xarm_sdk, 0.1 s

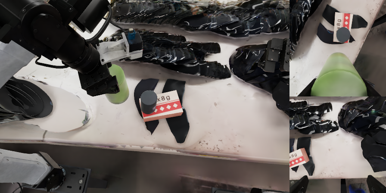R 313 -281 299, 41 5 -91, -1 -100 -6, 94. L 239 120 280, 16 -29 -94, -89 -45 -2, 67. Camera 6 -11 699, 42 9 -90, 14 -99 -3
right.set_servo_cartesian([313.3, -280.5, 298.6, -176.4, -23.9, -2.2])
right.set_gripper_position(844)
left.set_servo_cartesian([239.3, 119.7, 279.8, -178.8, -19.3, -63.7])
left.set_gripper_position(598)

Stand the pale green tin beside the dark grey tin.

right.set_servo_cartesian([313.3, -280.6, 298.6, -176.5, -23.8, -2.2])
right.set_gripper_position(849)
left.set_servo_cartesian([255.6, 92.7, 288.8, -179.5, -19.3, -61.9])
left.set_gripper_position(419)
